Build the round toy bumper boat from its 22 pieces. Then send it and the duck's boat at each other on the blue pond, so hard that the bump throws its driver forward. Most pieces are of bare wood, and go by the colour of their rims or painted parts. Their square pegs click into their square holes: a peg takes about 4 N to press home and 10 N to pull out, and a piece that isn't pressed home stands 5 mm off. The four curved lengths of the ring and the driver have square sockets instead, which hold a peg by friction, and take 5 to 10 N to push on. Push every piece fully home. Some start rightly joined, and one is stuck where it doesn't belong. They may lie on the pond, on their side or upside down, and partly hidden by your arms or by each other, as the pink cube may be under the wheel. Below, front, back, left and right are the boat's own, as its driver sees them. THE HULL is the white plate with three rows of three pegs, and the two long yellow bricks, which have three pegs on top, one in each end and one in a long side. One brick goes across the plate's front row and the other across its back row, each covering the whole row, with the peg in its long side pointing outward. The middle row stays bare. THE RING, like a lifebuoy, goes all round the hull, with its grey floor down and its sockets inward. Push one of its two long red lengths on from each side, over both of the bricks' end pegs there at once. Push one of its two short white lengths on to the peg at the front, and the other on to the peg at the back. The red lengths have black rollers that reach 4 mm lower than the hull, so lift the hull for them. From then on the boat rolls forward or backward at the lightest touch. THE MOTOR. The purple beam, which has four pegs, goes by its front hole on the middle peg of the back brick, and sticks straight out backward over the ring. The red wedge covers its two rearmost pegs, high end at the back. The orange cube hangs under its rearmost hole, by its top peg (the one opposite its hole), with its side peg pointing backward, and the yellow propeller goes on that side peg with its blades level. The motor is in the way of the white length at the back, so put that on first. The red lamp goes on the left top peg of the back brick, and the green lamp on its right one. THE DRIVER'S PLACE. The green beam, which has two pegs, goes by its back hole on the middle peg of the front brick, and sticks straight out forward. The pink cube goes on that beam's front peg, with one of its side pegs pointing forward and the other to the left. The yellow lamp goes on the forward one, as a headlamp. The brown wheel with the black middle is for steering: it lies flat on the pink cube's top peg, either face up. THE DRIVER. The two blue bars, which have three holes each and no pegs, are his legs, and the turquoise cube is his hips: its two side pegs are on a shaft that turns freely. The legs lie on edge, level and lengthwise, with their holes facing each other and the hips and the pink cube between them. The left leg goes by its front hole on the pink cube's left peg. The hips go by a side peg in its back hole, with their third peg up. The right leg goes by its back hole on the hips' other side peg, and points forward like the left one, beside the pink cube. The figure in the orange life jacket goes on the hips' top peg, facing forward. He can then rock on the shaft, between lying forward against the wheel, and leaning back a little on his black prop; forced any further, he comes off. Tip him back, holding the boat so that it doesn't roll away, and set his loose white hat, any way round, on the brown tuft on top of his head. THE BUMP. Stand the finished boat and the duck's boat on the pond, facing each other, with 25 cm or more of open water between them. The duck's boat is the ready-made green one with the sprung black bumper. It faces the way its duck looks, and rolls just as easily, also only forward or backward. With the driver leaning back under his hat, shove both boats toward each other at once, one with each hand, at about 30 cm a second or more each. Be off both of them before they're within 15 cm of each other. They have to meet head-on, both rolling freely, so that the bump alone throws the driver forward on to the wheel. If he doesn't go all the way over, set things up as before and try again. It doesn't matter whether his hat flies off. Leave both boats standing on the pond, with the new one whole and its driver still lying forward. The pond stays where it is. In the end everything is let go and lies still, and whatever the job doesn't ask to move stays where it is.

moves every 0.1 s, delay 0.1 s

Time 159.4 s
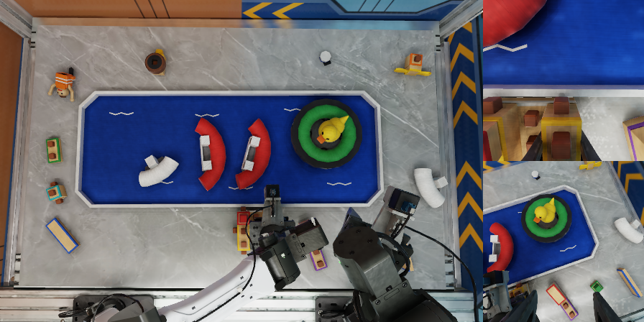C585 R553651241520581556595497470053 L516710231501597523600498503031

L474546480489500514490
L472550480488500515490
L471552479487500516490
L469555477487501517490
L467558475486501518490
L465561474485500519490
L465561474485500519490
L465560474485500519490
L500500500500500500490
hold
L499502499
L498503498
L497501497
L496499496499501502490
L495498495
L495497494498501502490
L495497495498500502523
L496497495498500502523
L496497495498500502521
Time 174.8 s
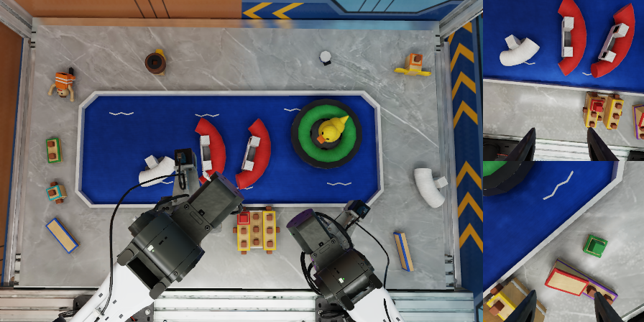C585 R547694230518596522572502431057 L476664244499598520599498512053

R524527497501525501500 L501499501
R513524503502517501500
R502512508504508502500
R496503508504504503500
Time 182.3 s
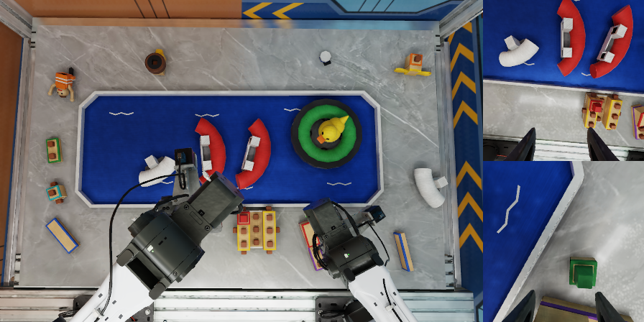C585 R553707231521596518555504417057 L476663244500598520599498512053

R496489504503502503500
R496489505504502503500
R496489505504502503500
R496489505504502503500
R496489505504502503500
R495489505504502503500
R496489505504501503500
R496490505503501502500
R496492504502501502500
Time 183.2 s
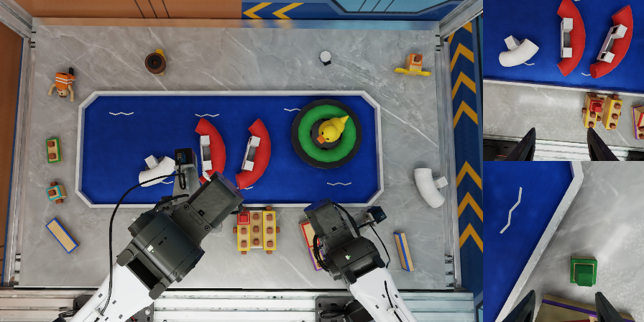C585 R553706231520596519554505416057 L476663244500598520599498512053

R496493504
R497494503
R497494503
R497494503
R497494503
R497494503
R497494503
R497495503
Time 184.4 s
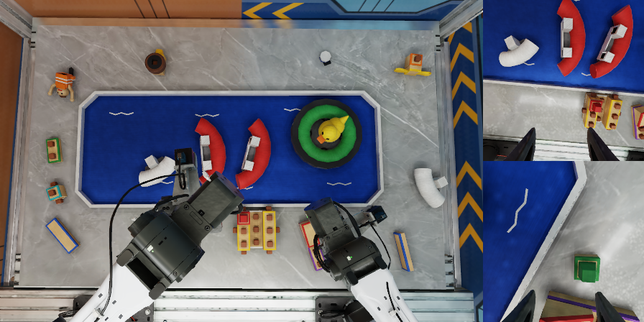C585 R552704232519596520554507416057 L476663244500598520599498512053

hold
R501493496500500499500
R503488491499499498500
R506487487497499496500
R509490485496499495500
R509495487496500495500
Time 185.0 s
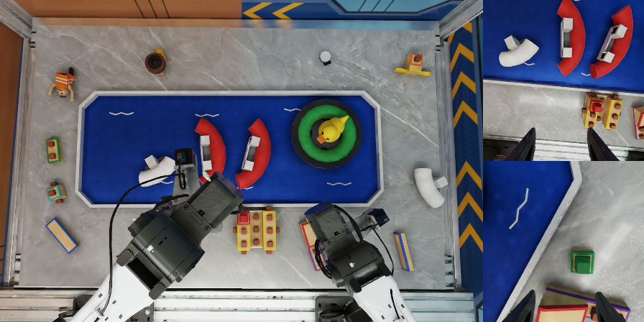C585 R553701229520596519554505416057 L476663244500598520599498512053

R509502491497500496500
R509506496498500496500
R509509499499500496500
R510511499498500496500
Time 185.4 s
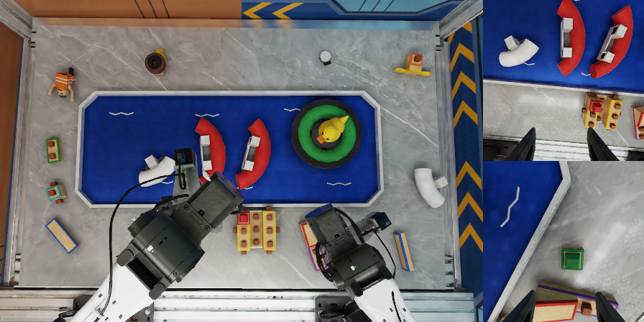C585 R553700228521596517555503416057 L476663244500598520599498512053

R510513499498500496500
R507509499499500497500
R504506499
R504505499
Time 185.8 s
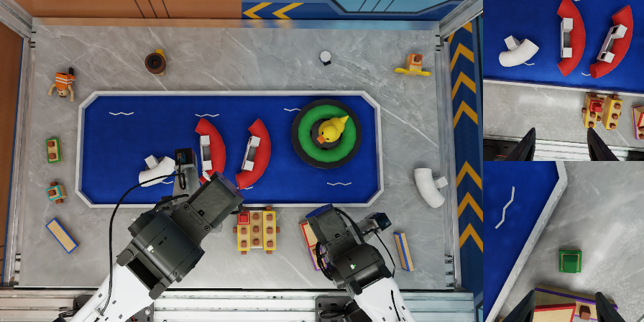C585 R554702227521596516554502416057 L476663244500598520599498512053

R504505499
R505505500
R505505500
R505505500
R505505500
R505505500
R505505499
R504504499
R503502500
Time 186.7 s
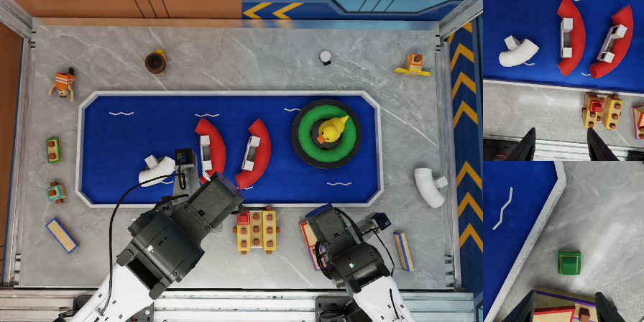C585 R555703227522596515554501416057 L476663244500598520599498512053

R502501501
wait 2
R504511501499499500500
R507519502
R507519501
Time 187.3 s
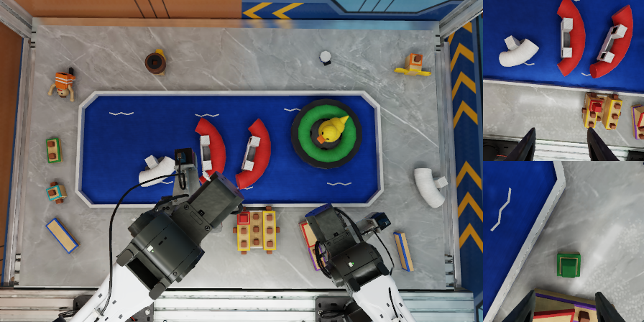C585 R555704227523596515554500416057 L476663244500598520599498512053

R504517503
R500514506
R500514506
R500512505
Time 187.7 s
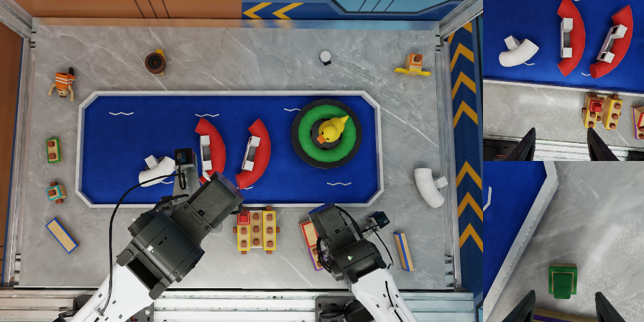C585 R557710227524596514554499416057 L476663244500598520599498512053

R500510504
R501509504
R501509503
R501508502
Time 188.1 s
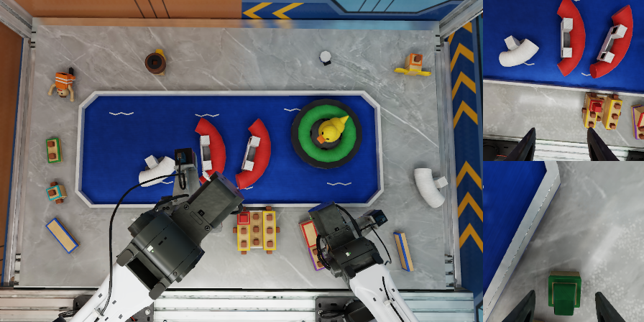C585 R558713228523596515555500416057 L476663244500598520599498512053

R499504502
R498499502
R498498502
R499498502
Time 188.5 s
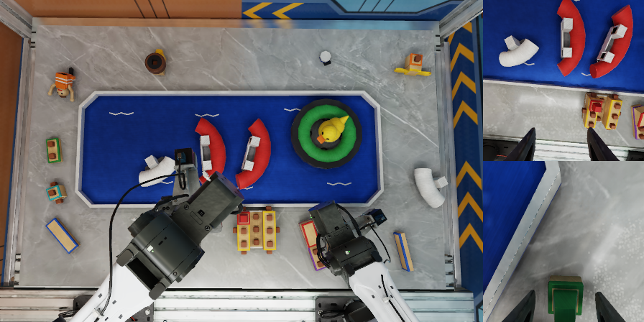C585 R558714228523596515555500416057 L476663244500598520599498512053

R499498502
R499498502
R499498502
R499498502
R498498502
R498498501
R498499500
hold
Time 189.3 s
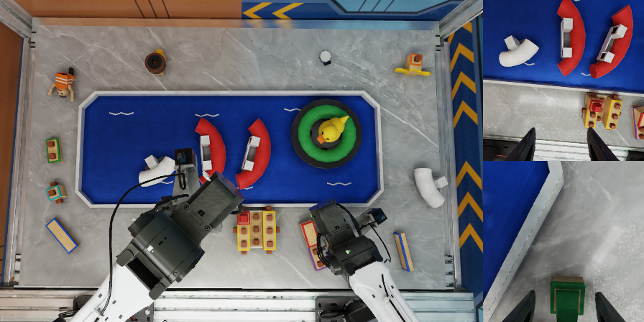C585 R558714229523596515555500416057 L476663244500598520599498512053

hold
R499500500500500500460
R499500500500500500460
R499500499500500500462
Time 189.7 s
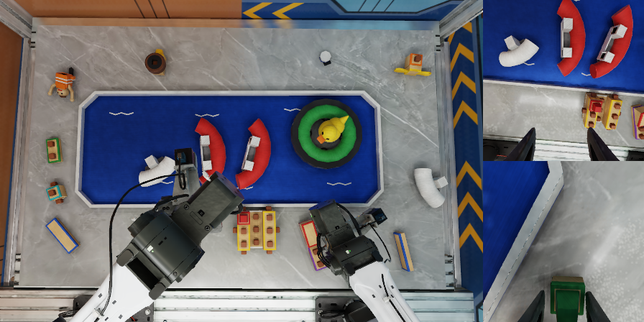C585 R558714229523596515555500416030 L476663244500598520599498512053

R499499500500500500471
R499499500500501500471
R499499500500501500471
hold
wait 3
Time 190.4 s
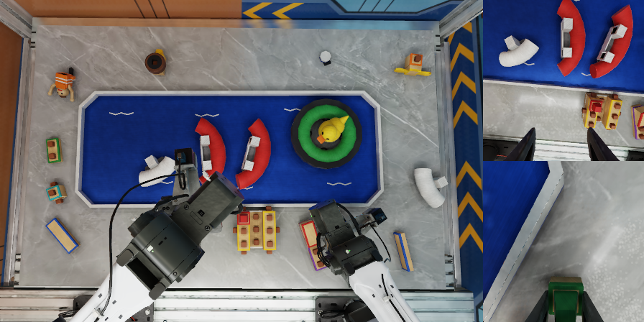C585 R558714229523596515555500416030 L476663244500598520599498512053

hold
hold
R498487500501499501490
R496474502501497501490
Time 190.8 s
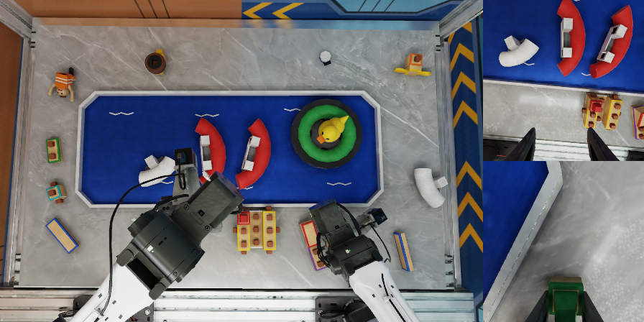C585 R558714229523596515554500416030 L476663244500598520599498512053

R487456506502492500490
R479445507503487500490
R463449504502476498490
R453457499500469497490
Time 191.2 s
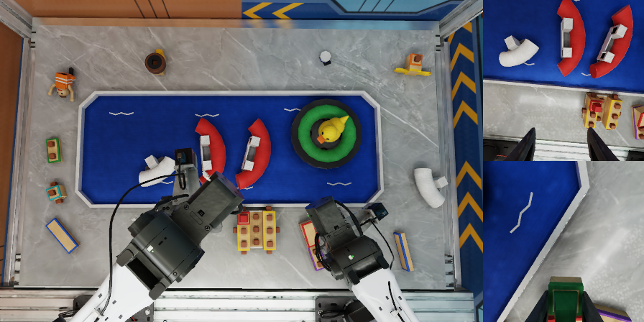C585 R552700233520596521560505420030 L476663244500598520599498512053

R440468494501462496490
R432476494503460497490
R428487488504459498490
R427493485505459498490
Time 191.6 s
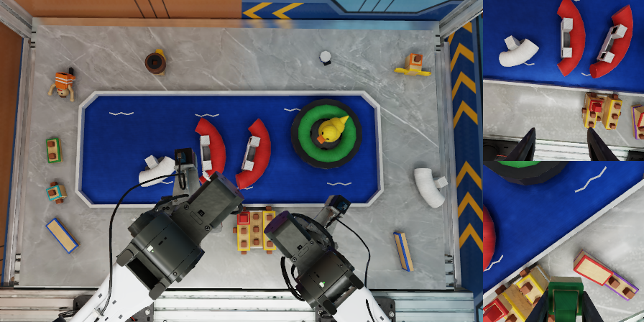C585 R527689231509595531588507454030 L476663244500598520599498512053

R429500480506461499490
R430504477507463501490
R443511478506469502490
R454516481505474502490
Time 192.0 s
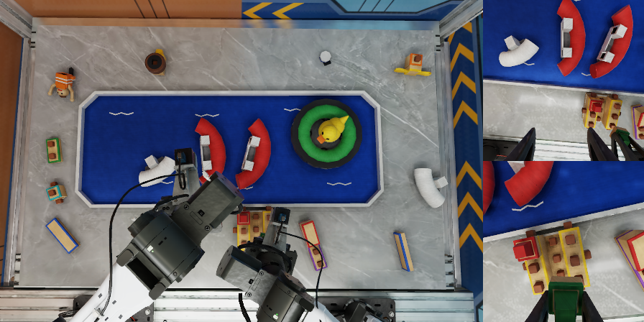C585 R506691221498594534600505492030 L476663244500598520599498512053

R470518490505483502490
R482521496504489501490
R492514501503495501490
R494505504502498503490
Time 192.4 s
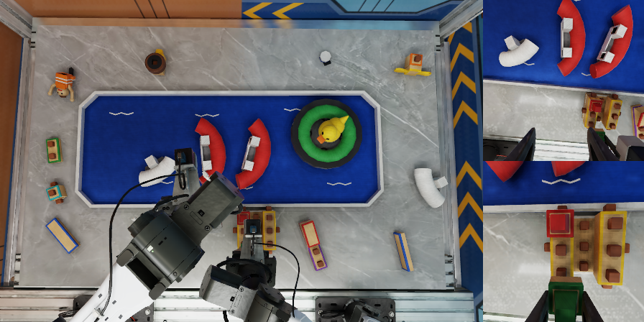C585 R500696217493594534600506505030 L476663244500598520599498512053

R495500504502499503490
R497500503502499502490
R497500502502498502490
R497500502502498502490
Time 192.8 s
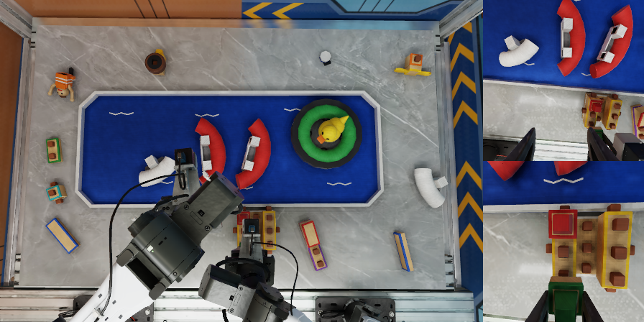C585 R499696218492593535600507505030 L476663244500598520599498512053

R497500502502498502490
R497500502
R498500502
R499500502
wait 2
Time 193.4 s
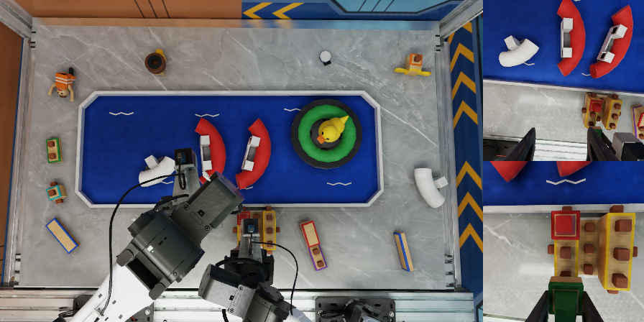C585 R499696218491593535600508505030 L476663244500598520599498512053

hold
hold
R499498501
R499497501
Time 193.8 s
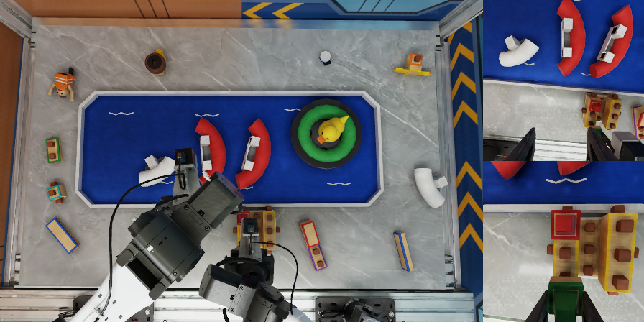C585 R499697218490593535599508507030 L476663244500598520599498512053

R499498500
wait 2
R501501502501501500490
R502502503502502500490
R501505503
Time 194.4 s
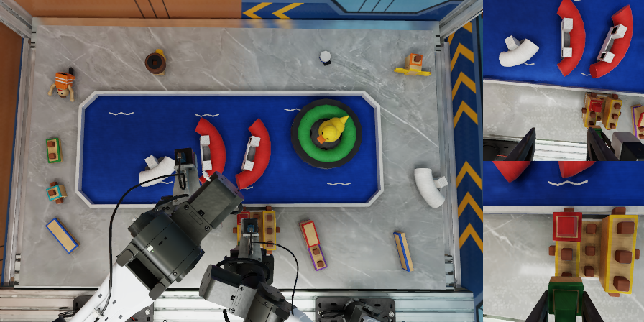C585 R499697218490593536599508507030 L476663244500598520599498512053

R501506502
R500506502
R499506501
R500507499499501500490
